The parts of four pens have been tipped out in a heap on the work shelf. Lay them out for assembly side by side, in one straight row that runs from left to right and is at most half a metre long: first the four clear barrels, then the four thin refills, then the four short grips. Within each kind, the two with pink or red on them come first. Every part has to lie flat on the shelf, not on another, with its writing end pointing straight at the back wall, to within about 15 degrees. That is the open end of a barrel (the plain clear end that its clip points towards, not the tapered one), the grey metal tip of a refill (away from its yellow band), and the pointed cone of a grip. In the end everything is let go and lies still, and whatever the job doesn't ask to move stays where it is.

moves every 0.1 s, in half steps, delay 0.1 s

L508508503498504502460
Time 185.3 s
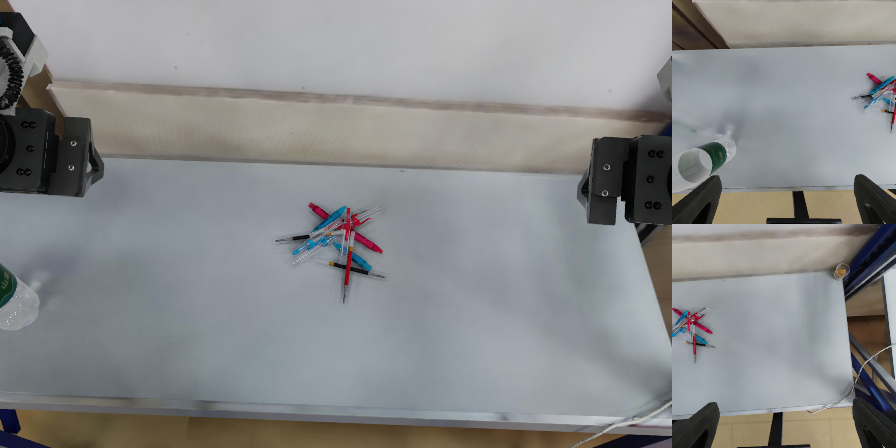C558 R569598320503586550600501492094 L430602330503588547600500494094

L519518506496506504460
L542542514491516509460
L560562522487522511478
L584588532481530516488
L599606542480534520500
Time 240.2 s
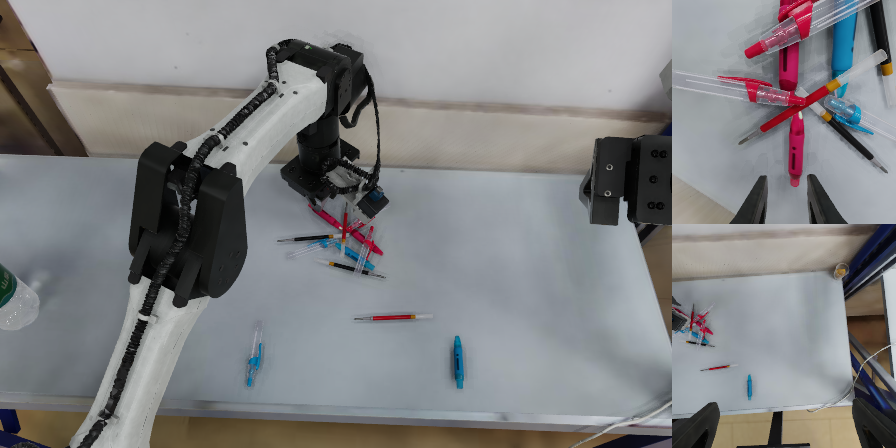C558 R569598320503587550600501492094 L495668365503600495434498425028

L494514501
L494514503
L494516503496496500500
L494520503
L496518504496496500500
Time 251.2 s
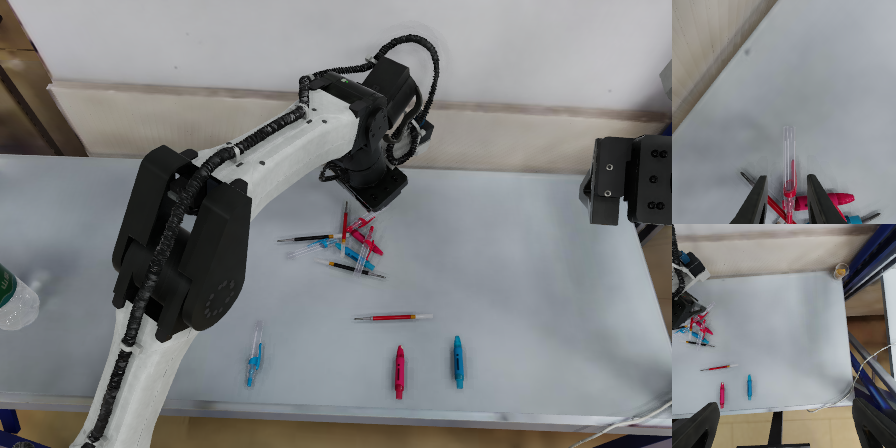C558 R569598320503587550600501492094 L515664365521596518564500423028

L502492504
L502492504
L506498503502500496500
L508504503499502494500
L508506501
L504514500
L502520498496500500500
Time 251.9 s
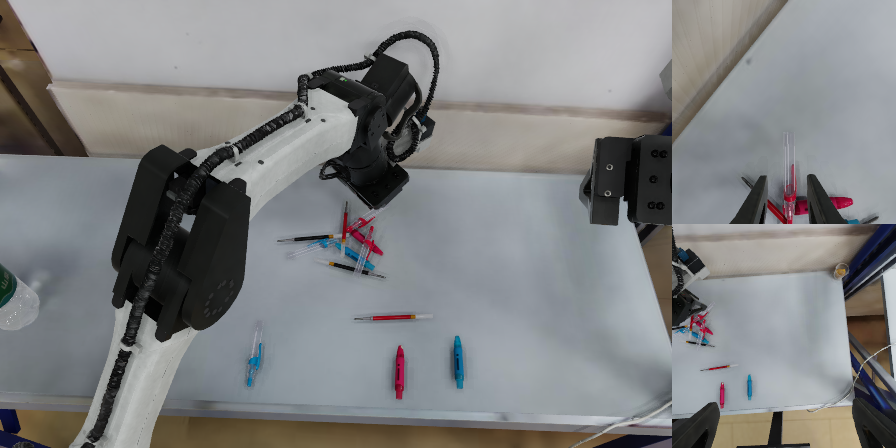C558 R569598320503587550600501492094 L516664366524595519564499423028

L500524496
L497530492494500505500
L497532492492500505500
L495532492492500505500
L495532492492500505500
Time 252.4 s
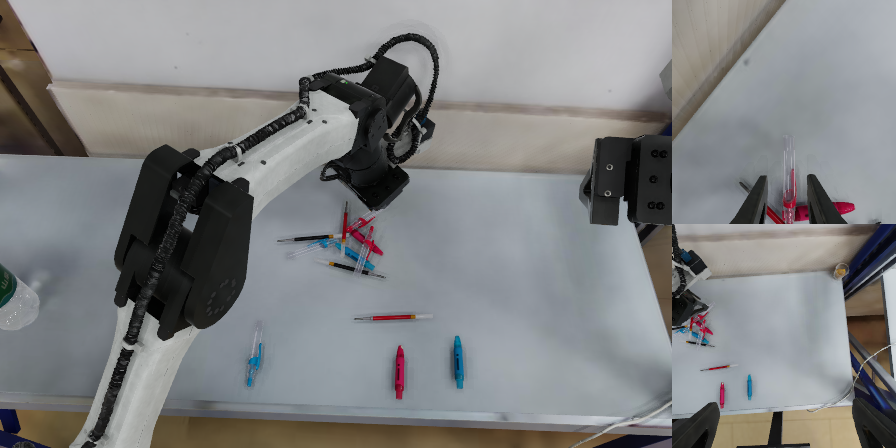C558 R569598320503587550600501492094 L516666366523596517564498423028

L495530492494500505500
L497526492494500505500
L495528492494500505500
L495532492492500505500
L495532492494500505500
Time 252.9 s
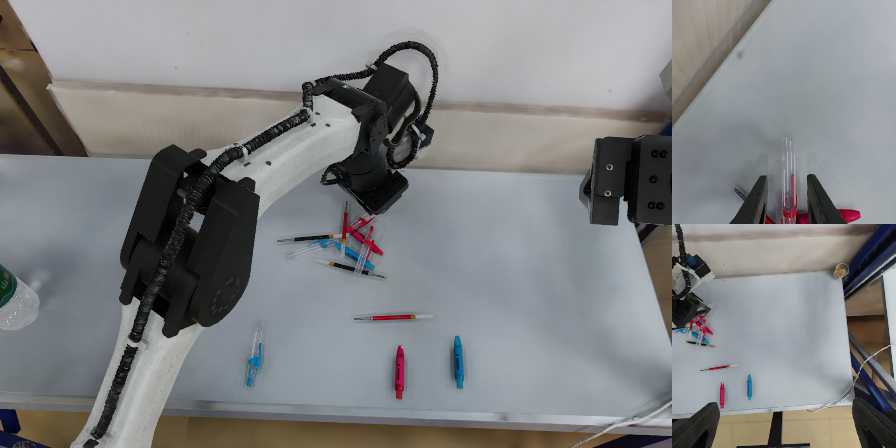C558 R569598320503587550600501492094 L516669365522596516564498423028

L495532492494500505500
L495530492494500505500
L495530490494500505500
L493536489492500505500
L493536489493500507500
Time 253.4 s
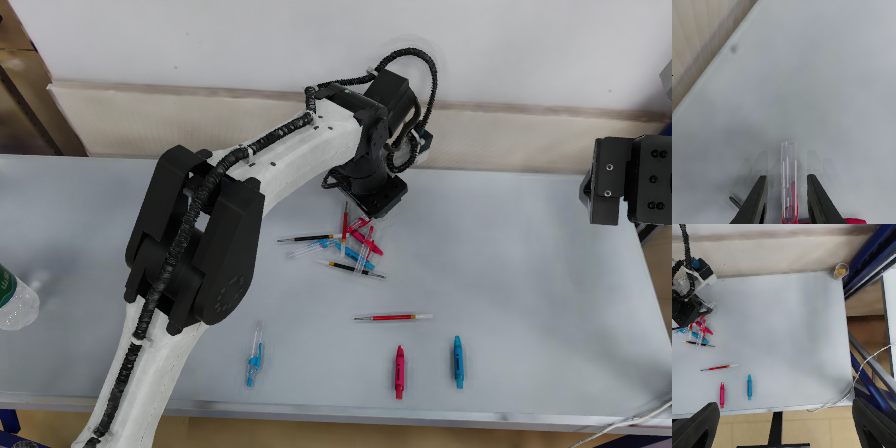C558 R569598320503587550600501492094 L516671365522597515564497423028

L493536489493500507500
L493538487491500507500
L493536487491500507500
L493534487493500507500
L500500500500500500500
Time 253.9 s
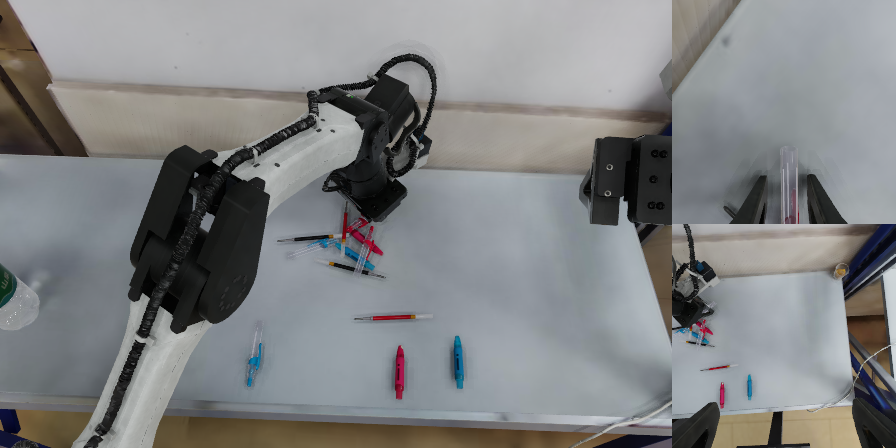C558 R569598320503587550600501492094 L516673365521597513564497423028

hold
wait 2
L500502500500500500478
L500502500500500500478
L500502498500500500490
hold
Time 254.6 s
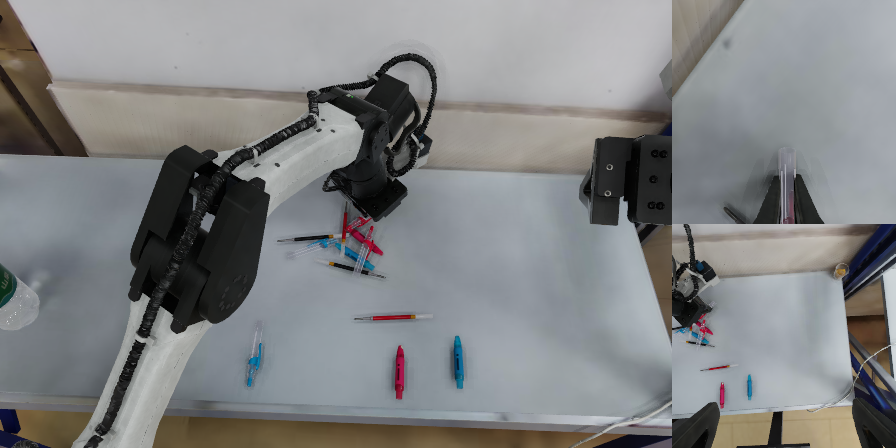C558 R569598320503587550600501492094 L516673365521597514564497423009

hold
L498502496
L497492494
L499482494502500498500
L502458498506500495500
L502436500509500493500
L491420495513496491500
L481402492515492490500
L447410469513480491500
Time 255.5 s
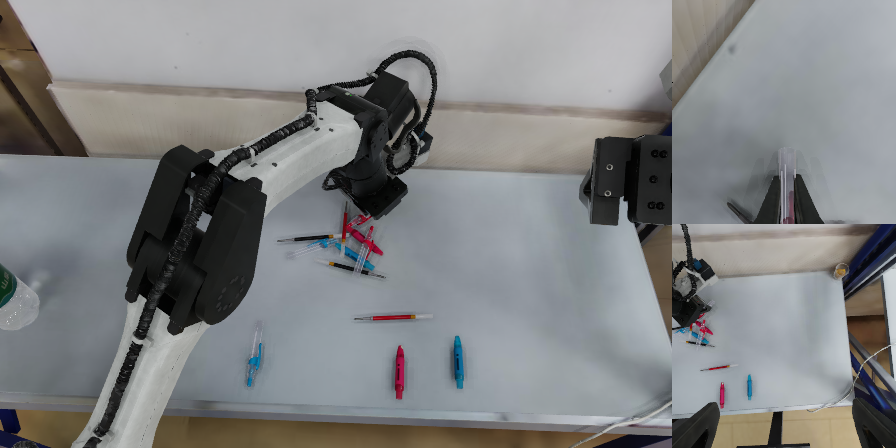C558 R569598320503587550600501492094 L515669364522596516564498423009

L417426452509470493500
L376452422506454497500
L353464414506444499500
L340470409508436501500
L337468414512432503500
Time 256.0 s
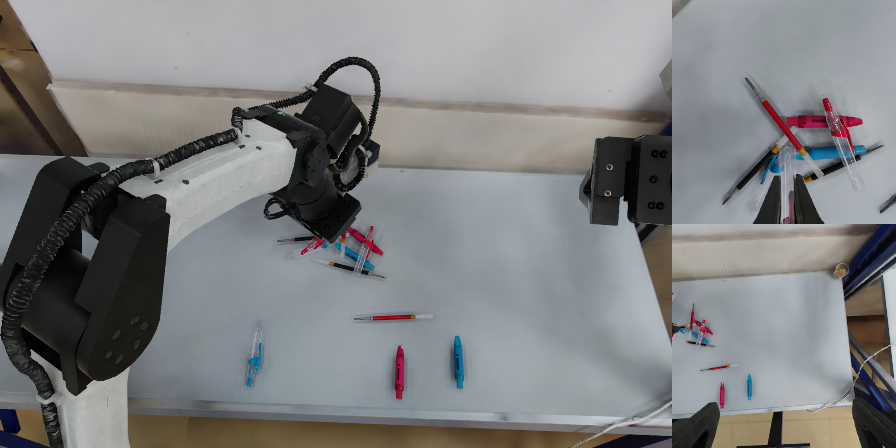C558 R569598320503587550600501492094 L492663346520596518579495440009

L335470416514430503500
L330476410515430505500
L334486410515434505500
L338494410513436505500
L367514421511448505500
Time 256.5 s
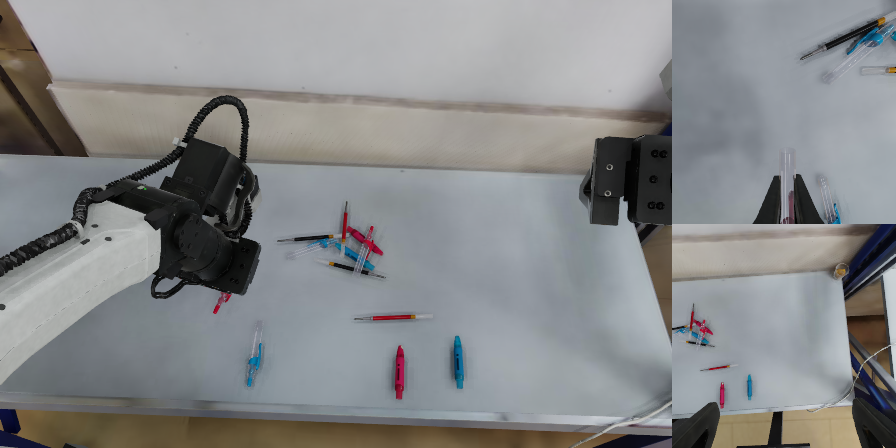C558 R569598320503587550600501492094 L460659327511595529597496476009

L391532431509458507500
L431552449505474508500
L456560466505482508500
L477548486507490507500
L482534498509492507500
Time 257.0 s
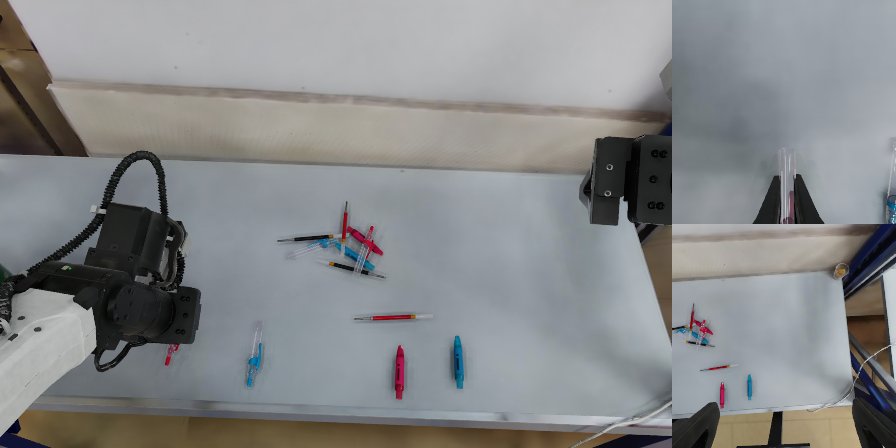C558 R569598320503587550600501492094 L447669315506595530600497491009

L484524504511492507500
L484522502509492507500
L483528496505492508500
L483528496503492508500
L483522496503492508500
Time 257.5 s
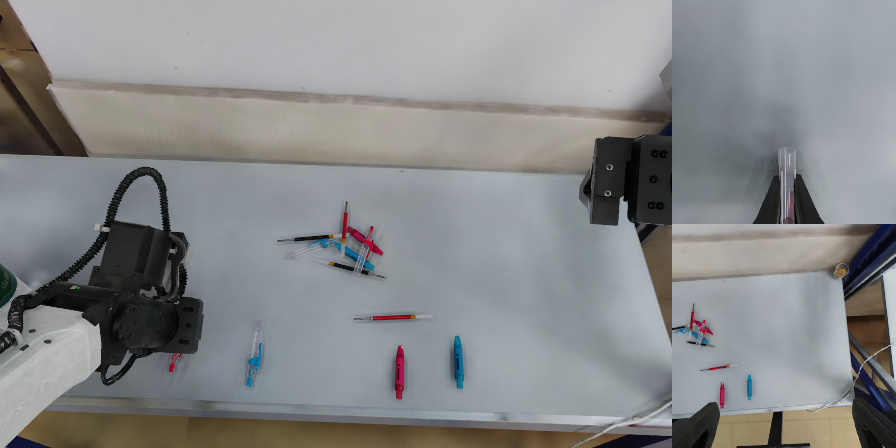C558 R569598320503587550600501492094 L447672316506594533600496491009

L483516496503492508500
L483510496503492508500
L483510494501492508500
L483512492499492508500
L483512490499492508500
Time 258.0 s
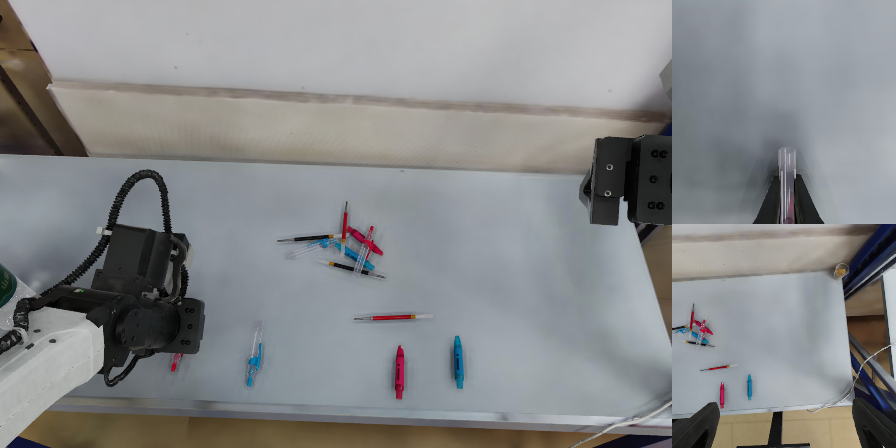C558 R569598320503587550600501492094 L448673316507594534600496491009

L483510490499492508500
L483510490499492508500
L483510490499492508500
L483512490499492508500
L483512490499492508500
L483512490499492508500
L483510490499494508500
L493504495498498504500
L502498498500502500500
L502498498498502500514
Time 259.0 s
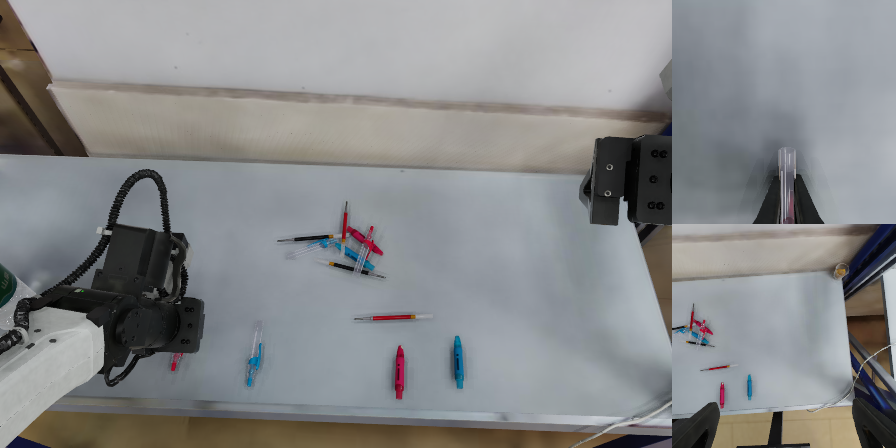C558 R569598320503587550600501492094 L447673317506594534600496492009

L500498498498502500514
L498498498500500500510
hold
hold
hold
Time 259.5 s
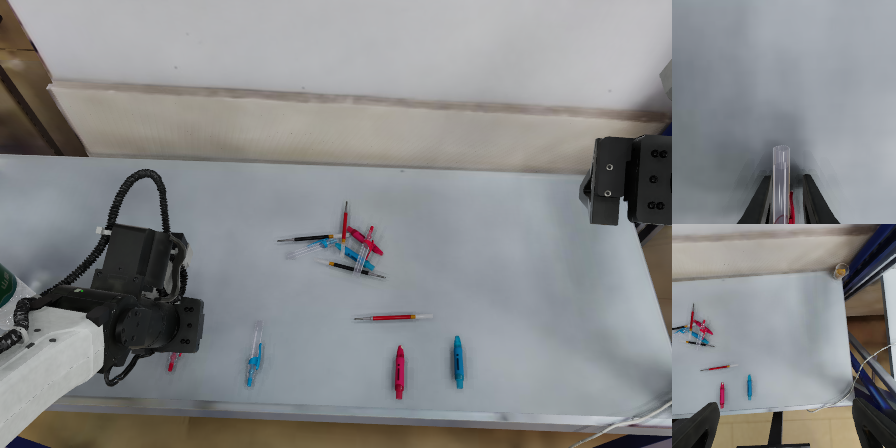C558 R569598320503587550600501492094 L447673317506594534600496493022

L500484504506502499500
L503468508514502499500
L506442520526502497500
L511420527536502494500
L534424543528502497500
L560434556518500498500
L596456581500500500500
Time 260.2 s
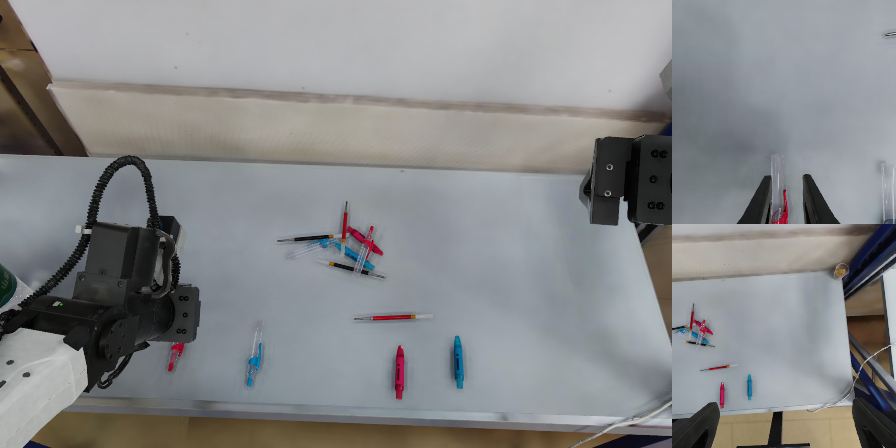C558 R569598320503587550600501492094 L452662323511587549599494488022

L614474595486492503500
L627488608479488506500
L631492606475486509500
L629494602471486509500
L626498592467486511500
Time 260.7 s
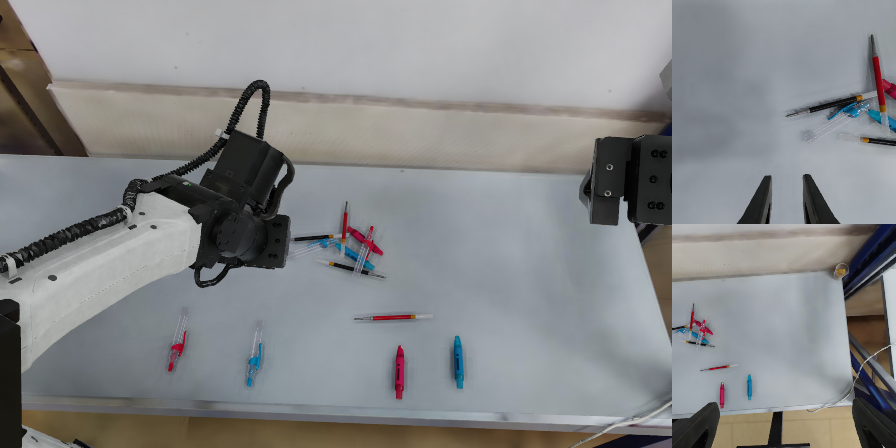C558 R569598320503587550600501492094 L481659346511592537599493486022

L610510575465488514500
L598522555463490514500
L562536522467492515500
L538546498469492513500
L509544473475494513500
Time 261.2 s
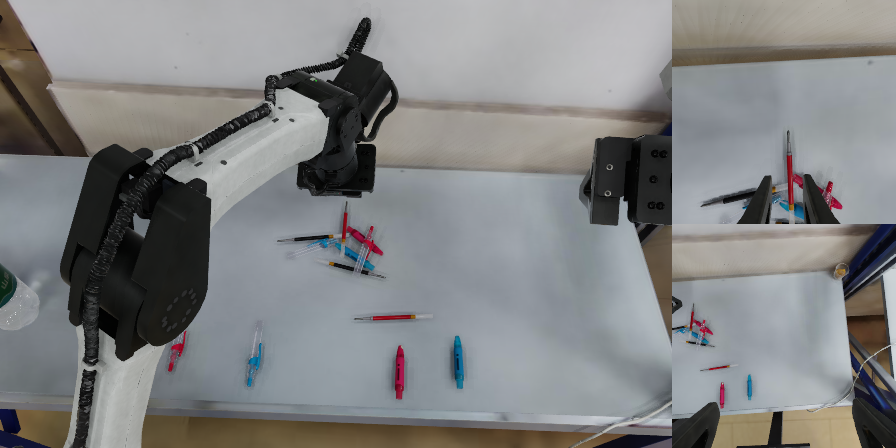C558 R569598320503587550600501492094 L503661366508596527599494491022

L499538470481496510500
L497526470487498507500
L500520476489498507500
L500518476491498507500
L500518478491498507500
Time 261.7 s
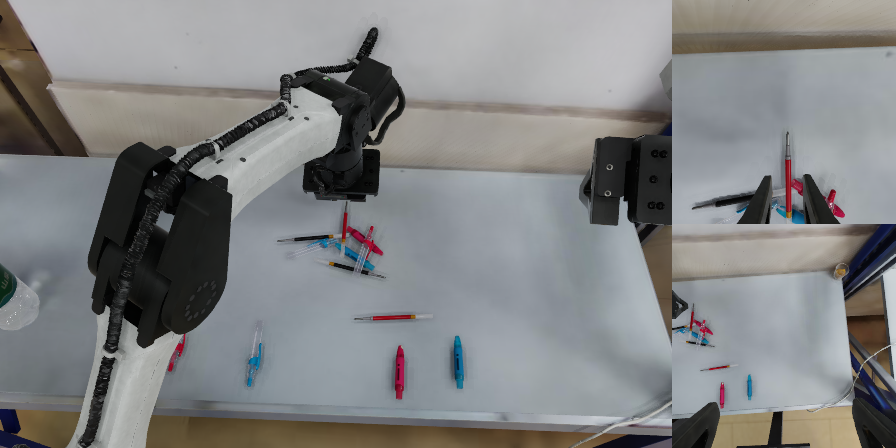C558 R569598320503587550600501492094 L503663365506597523600496492022

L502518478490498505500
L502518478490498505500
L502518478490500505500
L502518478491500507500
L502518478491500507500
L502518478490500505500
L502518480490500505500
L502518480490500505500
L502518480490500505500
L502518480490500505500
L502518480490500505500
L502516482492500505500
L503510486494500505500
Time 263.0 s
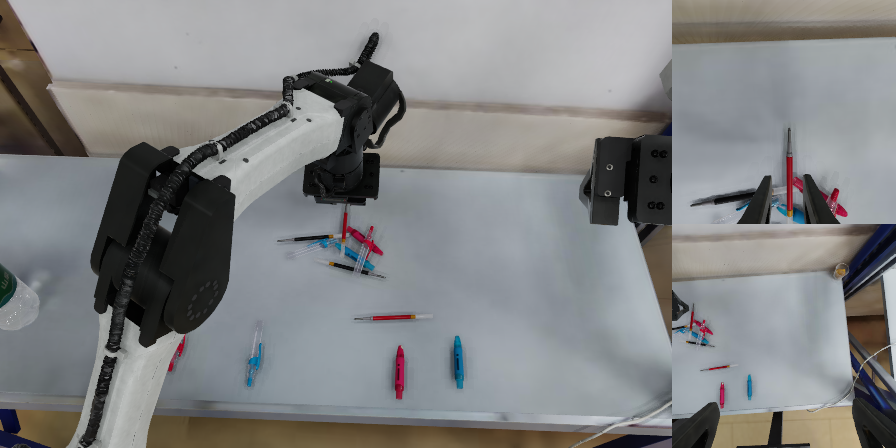C558 R569598320503587550600501492094 L503666363504598520600498492022

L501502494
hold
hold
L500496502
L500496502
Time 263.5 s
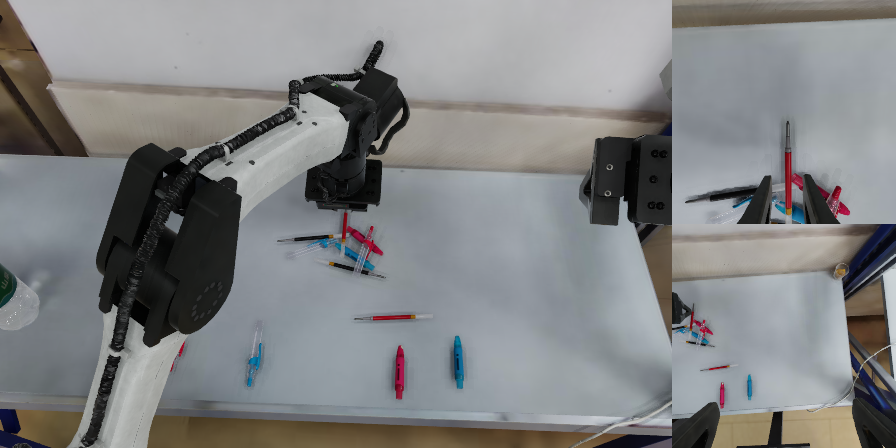C558 R569598320503587550600501492094 L503666362503598518600498492022

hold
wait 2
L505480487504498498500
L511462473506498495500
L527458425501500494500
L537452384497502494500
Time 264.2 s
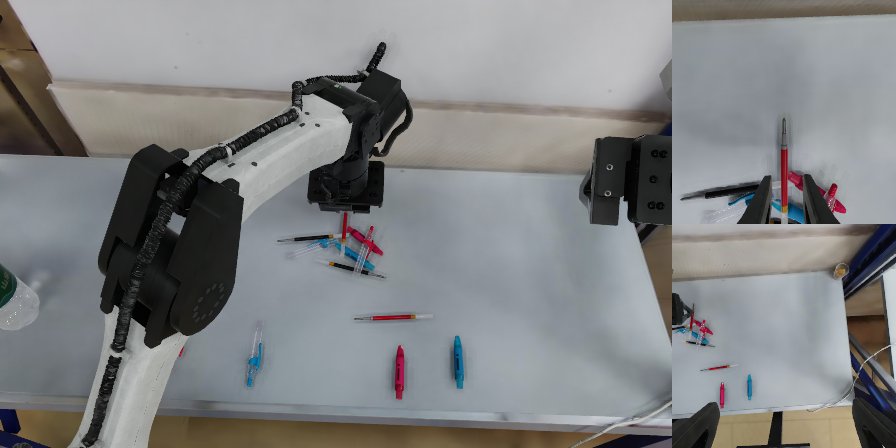C558 R569598320503587550600501492094 L504667358502599516600499493022

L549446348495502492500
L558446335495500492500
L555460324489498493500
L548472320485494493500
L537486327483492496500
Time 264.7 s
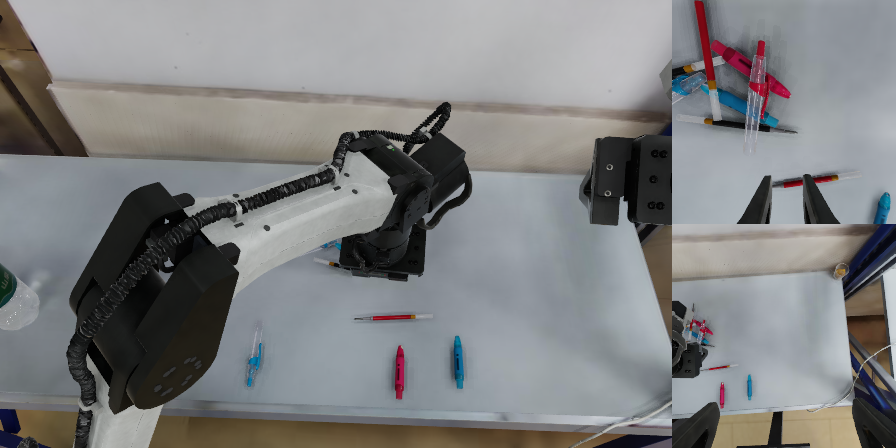C558 R569598320503587550600501492094 L518662325504599510599498487022

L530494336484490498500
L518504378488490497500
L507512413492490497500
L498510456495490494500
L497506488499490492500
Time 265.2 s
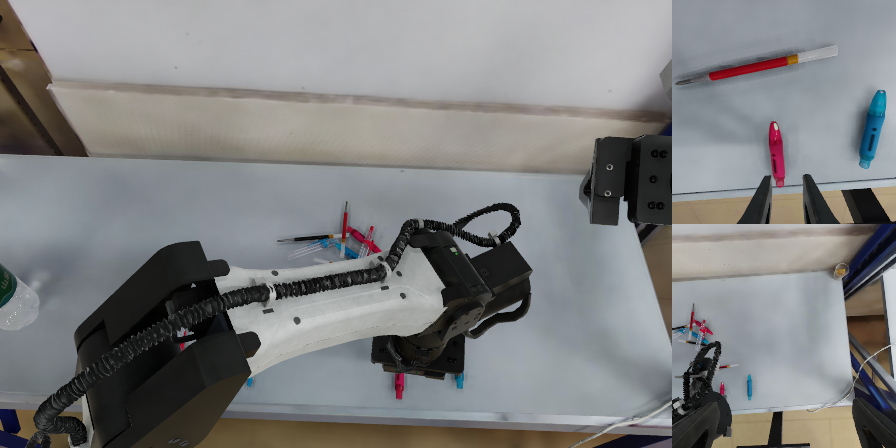C558 R569598320503587550600501492094 L523667300500600501599500487022

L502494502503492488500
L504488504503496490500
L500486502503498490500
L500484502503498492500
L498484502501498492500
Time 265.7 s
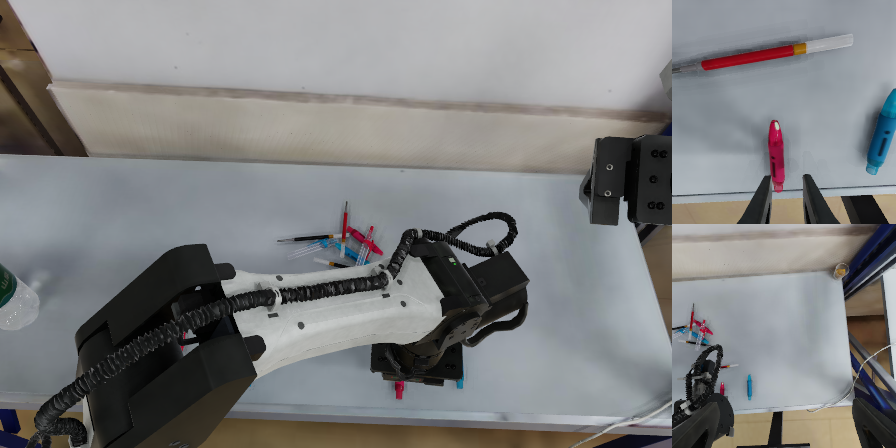C558 R569598320503587550600501492094 L523668300501600501599499489022

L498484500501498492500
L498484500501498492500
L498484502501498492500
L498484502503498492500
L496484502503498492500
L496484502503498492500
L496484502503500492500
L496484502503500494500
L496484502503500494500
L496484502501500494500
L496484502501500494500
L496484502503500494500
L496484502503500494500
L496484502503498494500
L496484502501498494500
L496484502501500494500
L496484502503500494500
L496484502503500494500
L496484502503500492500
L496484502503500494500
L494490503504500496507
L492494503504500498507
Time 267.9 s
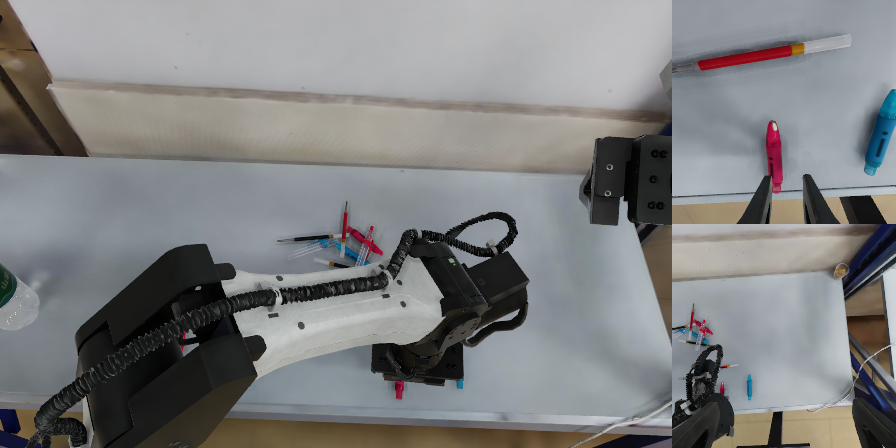C558 R569598320503587550600501492094 L524668300502600501599498490024

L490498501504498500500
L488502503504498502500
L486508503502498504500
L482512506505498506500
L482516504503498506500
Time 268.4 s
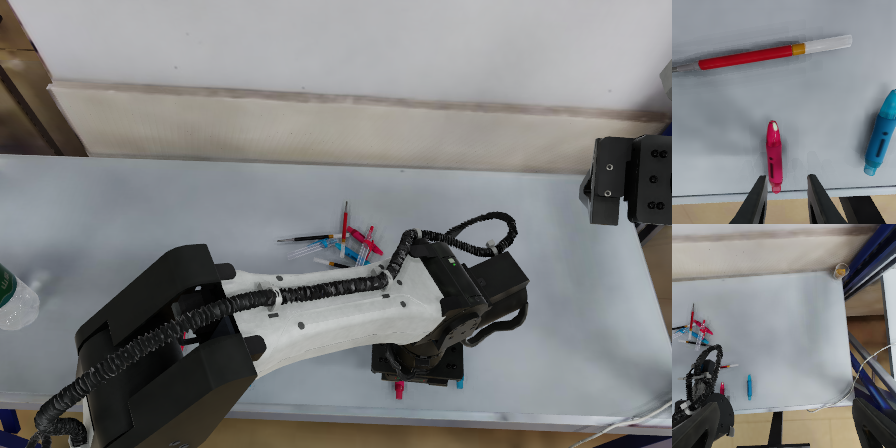C558 R569598320503587550600501492094 L523669300501600501600499491029

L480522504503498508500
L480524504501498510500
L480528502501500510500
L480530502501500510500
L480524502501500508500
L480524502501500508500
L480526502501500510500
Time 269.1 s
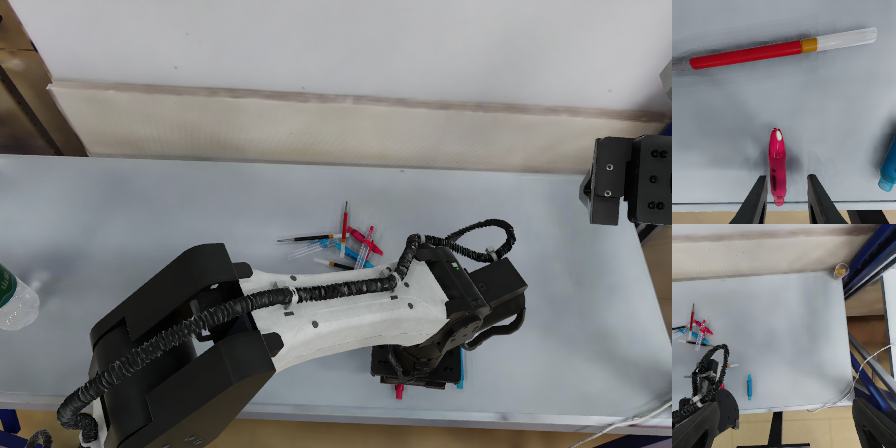C558 R569598320503587550600501492094 L523672299498600500600502491029

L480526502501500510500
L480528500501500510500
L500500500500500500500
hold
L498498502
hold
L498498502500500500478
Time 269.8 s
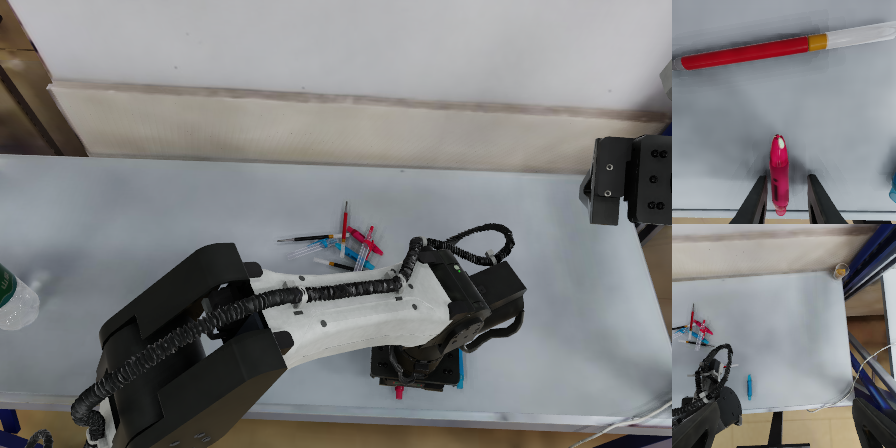C558 R569598320503587550600501492094 L522673299497600499600503491029

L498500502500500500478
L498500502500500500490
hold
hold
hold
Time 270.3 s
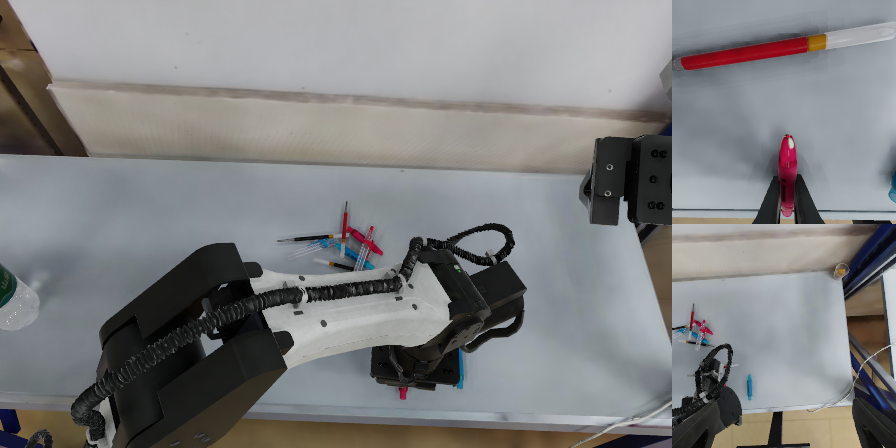C558 R569598320503587550600501492094 L522673299497600499600503491010

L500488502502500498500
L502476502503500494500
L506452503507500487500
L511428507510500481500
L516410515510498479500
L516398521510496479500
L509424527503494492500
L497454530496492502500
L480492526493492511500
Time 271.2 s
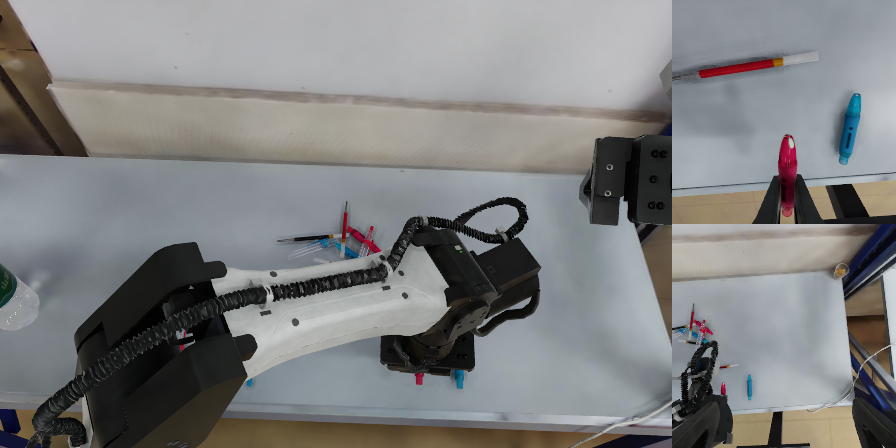C558 R569598320503587550600501492094 L527661303506600503600494492010

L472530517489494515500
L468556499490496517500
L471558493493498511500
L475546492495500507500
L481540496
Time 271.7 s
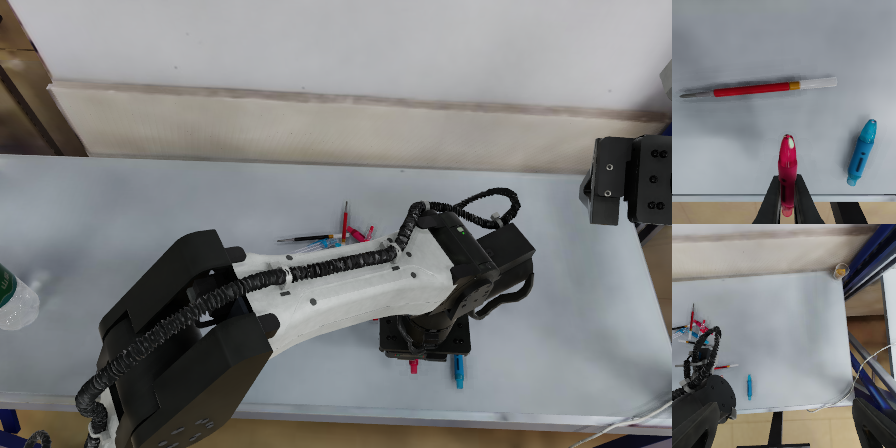C558 R569598320503587550600501492094 L524668304498600499600502495010

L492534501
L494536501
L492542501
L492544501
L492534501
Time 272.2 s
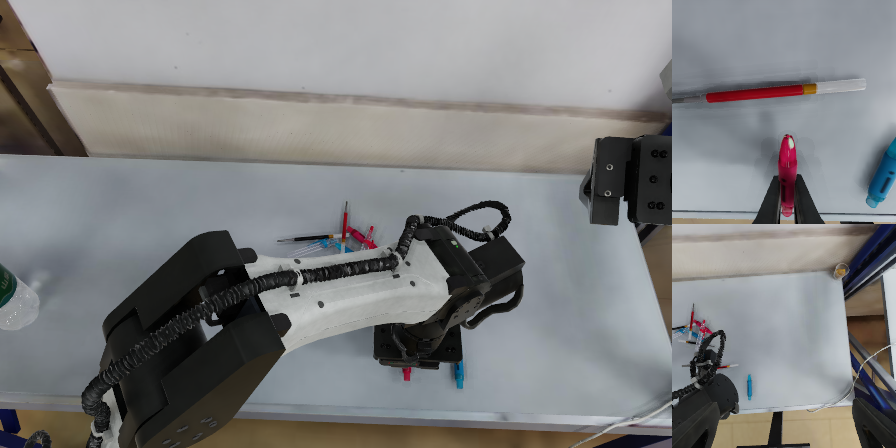C558 R569598320503587550600501492094 L523672304498600499600502495010

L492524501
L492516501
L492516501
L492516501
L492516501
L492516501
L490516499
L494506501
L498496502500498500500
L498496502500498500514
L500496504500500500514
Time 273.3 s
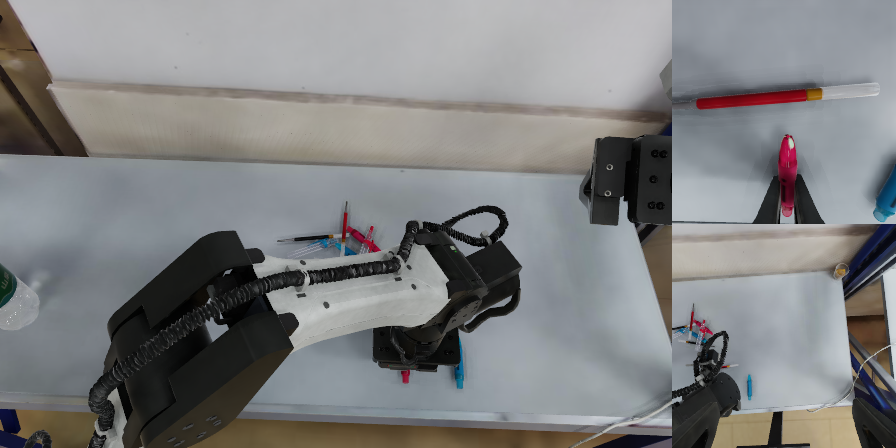C558 R569598320503587550600501492094 L523673304498600499600502495013

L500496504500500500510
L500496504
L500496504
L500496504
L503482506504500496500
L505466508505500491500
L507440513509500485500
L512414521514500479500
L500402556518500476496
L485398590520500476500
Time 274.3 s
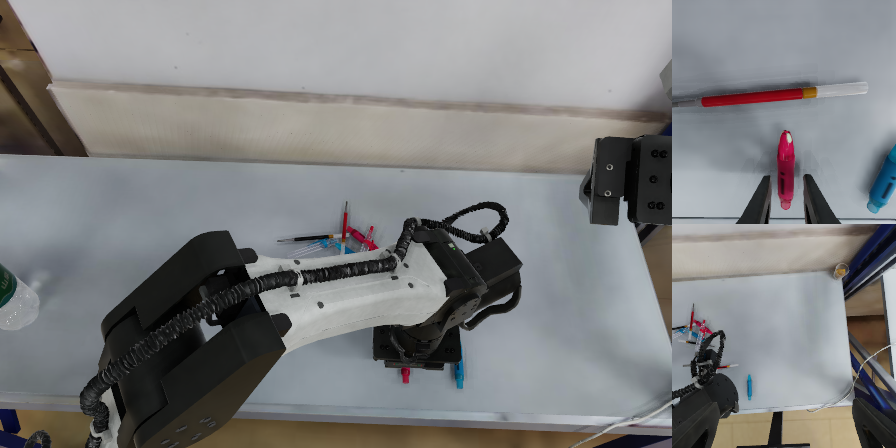C558 R569598320503587550600501492094 L524669306502600502600498496022

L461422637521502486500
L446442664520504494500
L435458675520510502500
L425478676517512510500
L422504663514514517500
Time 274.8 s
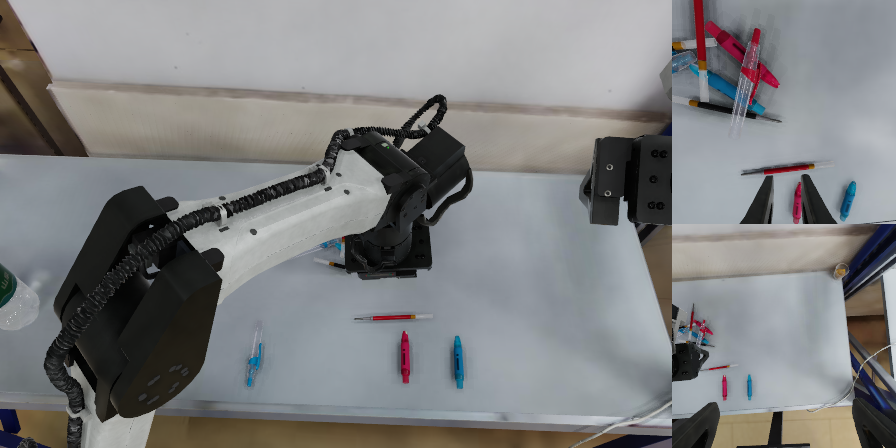C558 R569598320503587550600501492094 L515659338511599513599489500020

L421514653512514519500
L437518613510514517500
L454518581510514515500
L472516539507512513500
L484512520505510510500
